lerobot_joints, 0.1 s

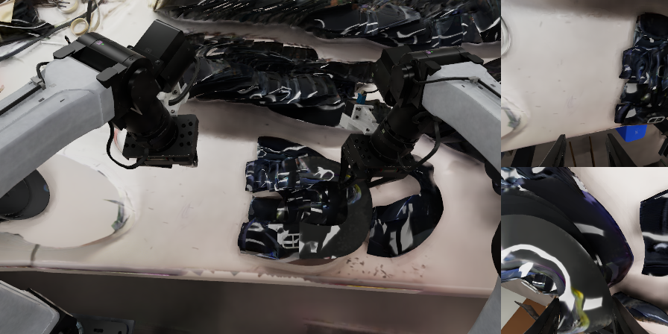R joints 17 115 88 -75 -19 -2, 299 -149 79, -28 26 -92, 25 -91 -33, 50. L joints -24 95 77 -66 10 -26, 280 144 133, 2 -20 -98, 3 -98 20, 40. Camera 18 13 723, 41 3 -91, 11 -99 2
{"right_j1.pos": 17.2, "right_j2.pos": 115.2, "right_j3.pos": 88.1, "right_j4.pos": -74.7, "right_j5.pos": -19.1, "right_j6.pos": -2.0, "right_grip.pos": 53, "left_j1.pos": -23.8, "left_j2.pos": 95.1, "left_j3.pos": 76.9, "left_j4.pos": -66.1, "left_j5.pos": 10.4, "left_j6.pos": -26.4, "left_grip.pos": 42}

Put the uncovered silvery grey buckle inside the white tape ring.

{"right_j1.pos": 10.2, "right_j2.pos": 112.7, "right_j3.pos": 88.4, "right_j4.pos": -76.5, "right_j5.pos": -18.0, "right_j6.pos": -9.9, "right_grip.pos": 50, "left_j1.pos": -23.8, "left_j2.pos": 95.1, "left_j3.pos": 76.9, "left_j4.pos": -66.1, "left_j5.pos": 10.4, "left_j6.pos": -26.4, "left_grip.pos": 42}
